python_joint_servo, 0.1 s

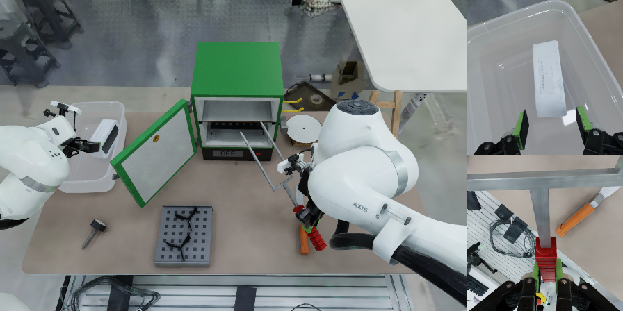R joints 24 -28 8 -142 14 103 -14, 268 -180 161, -24 7 -97, 63 -75 -21, 21. L joints -34 -12 40 -149 -38 175 56, 558 477 102, 61 -12 -79, -22 -98 -2, 65. Camera 1 -1 867, 56 1 -83, 1 -100 -1
right.servo_j([0.427, -0.487, 0.146, -2.480, 0.250, 1.806, -0.238])
right.gripper.move(0.021)
left.servo_j([-0.593, -0.216, 0.696, -2.593, -0.665, 3.062, 0.984])
left.gripper.move(0.065)

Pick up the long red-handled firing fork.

right.servo_j([0.428, -0.357, 0.218, -2.415, 0.241, 1.773, -0.072])
right.gripper.move(0.000)
